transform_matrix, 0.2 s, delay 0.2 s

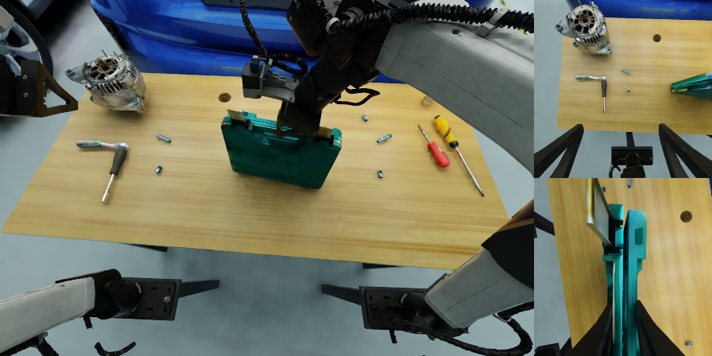R 334 -20 196, 9 43 -90, 98 -19 0, 28. L 281 354 309, 47 -1 -88, -1 -100 1, 94. Camera 56 -3 548, 42 3 -91, 3 -100 -1
right matrix: 0.174 0.981 0.088 0.334 0.880 -0.195 0.432 -0.020 0.441 0.002 -0.897 0.196; gripper: 0.028
left matrix: 0.884 -0.011 0.467 0.281 -0.006 -1.000 -0.011 0.354 0.467 0.007 -0.884 0.309; gripper: 0.094

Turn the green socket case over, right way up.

right matrix: 0.052 0.901 0.431 0.299 0.907 -0.223 0.356 -0.021 0.417 0.373 -0.829 0.204; gripper: 0.022
